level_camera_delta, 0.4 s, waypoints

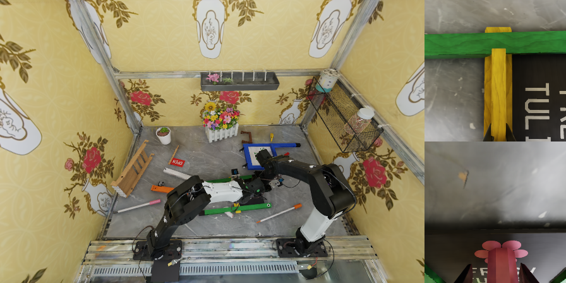R 208 856 408, -30 95 -3, 10 0 -100, 42. L 103 858 390, -6 87 50, 99 0 12, 10. Camera 889, -1 76 65, 100 1 0

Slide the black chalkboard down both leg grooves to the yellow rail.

R515462499500499497501 L500500500500500500490
